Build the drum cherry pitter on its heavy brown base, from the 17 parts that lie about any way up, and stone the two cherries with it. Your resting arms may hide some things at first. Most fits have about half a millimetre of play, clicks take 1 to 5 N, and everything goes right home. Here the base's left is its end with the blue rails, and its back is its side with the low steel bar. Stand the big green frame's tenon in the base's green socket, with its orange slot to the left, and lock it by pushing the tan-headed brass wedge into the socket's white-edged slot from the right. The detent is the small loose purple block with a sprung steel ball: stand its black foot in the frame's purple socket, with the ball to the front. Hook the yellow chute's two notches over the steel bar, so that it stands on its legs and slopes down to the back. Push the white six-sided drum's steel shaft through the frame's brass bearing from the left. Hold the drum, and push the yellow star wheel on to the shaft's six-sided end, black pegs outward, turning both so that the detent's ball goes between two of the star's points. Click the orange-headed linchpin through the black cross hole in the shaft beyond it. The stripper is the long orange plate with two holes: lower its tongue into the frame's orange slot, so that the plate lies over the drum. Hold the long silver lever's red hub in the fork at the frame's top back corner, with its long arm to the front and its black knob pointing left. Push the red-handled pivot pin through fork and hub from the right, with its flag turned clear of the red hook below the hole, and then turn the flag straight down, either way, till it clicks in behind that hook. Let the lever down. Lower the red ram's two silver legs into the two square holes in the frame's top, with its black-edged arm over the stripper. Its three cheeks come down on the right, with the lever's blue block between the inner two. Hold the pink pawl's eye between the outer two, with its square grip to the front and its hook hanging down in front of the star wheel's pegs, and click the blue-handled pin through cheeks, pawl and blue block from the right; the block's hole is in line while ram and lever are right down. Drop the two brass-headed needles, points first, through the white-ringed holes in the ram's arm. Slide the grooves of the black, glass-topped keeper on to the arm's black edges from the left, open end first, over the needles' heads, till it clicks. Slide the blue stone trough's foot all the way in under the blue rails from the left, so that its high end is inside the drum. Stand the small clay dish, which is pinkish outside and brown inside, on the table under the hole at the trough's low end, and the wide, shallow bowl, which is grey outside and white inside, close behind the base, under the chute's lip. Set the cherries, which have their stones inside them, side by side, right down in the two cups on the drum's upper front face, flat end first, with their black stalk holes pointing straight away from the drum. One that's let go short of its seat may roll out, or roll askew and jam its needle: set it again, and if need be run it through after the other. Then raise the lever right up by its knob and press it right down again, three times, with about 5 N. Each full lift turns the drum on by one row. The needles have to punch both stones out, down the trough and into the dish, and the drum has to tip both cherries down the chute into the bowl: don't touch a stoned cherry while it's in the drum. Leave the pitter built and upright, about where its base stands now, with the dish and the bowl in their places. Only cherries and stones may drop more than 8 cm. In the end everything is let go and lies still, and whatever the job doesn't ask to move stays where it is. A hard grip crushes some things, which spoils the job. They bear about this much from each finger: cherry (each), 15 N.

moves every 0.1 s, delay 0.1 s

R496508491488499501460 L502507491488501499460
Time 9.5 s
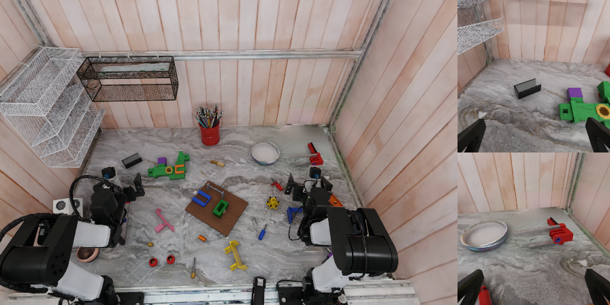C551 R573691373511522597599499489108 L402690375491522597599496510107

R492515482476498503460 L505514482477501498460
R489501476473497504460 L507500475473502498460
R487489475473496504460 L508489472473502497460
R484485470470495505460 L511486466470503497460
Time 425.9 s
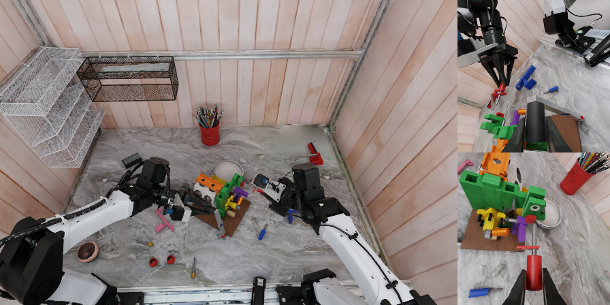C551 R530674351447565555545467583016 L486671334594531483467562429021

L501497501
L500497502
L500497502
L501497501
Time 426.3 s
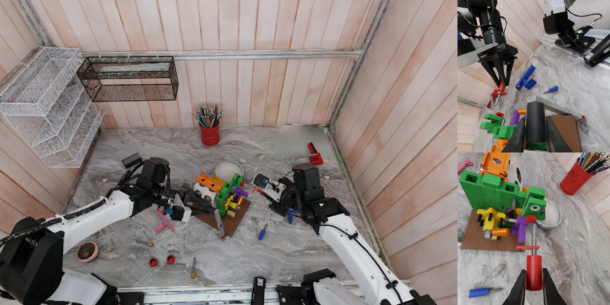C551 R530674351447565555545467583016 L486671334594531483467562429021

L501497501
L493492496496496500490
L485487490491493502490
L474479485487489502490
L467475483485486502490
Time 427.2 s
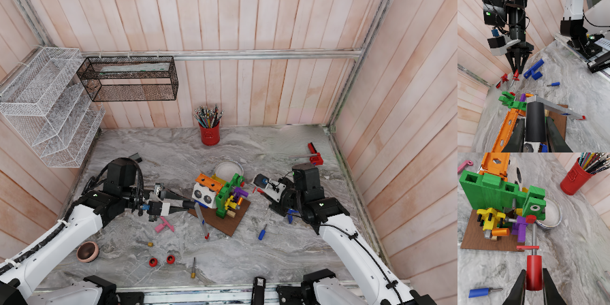C551 R530674351447565555545467583016 L466658334595531507490550414021

L443500528478472499490
L445498535480472498490
L451493546483472498490
L455492555486471498490
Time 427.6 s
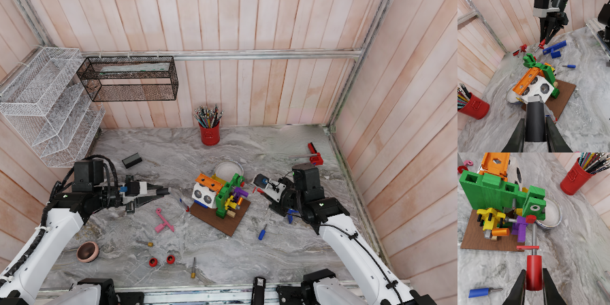C551 R530674351447565555545467583016 L447658346588534532520533408021

L463496562486472498490
L467498567487473498490
L471497570488473498490
L471496572490473499490
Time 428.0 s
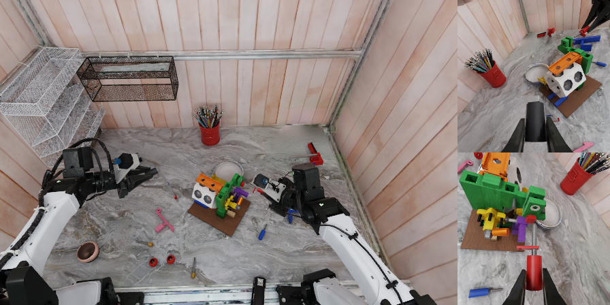C551 R530674351447565555545467583016 L437660364578541547544517412021

L471497570490474499490
L471498570490475499490
L473501567491477499490
L475502563492479499490
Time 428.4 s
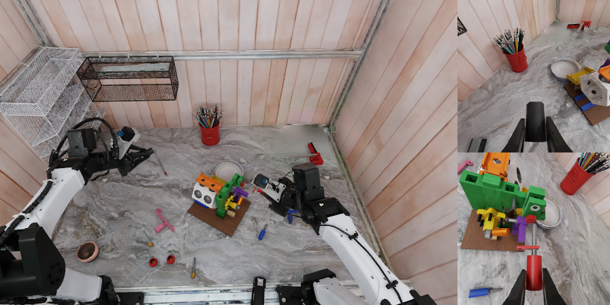C551 R530674351447565555545467583016 L429661384566548557563506423021

L477503558494482500490
L479503554495484500490
L480504549495486500490
L481507547495487500490
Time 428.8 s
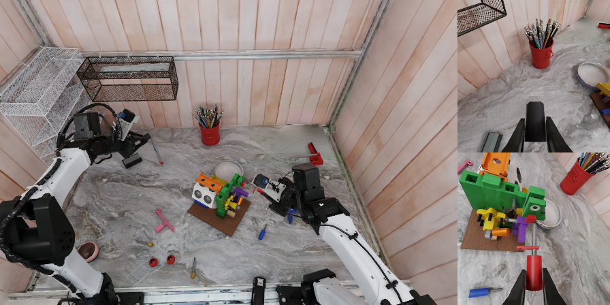C551 R530674351447565555545467583016 L423663401557553563574500433021

L482508543495488500490
L484509540496490500490
L486508535496491499490
L487506532497492500490
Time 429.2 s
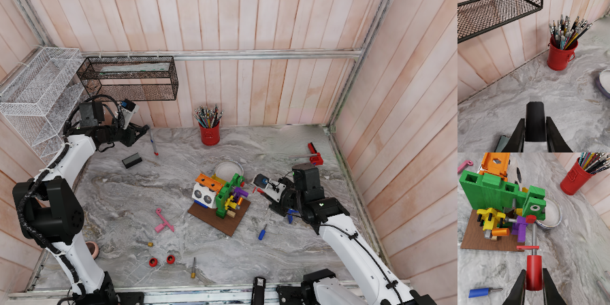C551 R530674351447565555545467583016 L418666413551557565580497440021

L490503527499494500490
L491499522501495500490
L494498514501497500490
L496498510502497500490
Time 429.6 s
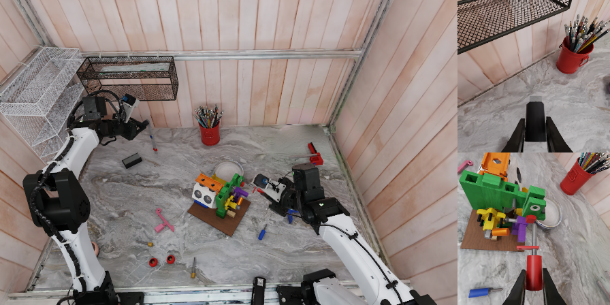C551 R530674351447565555545467583016 L416667420548558566583496444021

L497498507
L497499506
L496499506
L497499506
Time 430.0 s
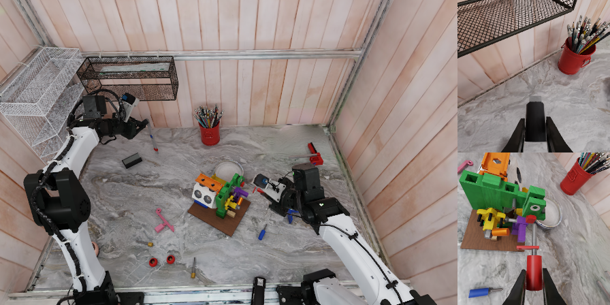C551 R530674351447565555545467583016 L416667420547558566583496444021

L497499506
L497499506
L497499506
L497499506
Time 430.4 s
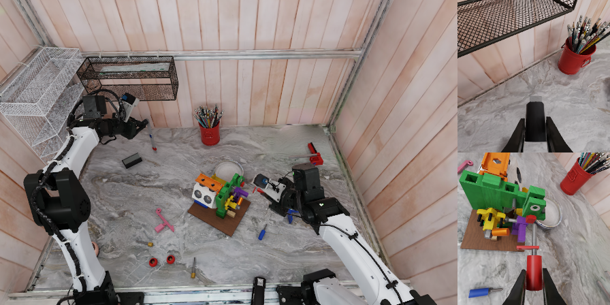C551 R530674351447565555545467583016 L416667420547558566583496445021

L498499506
L498499505
L499501504
L499501502
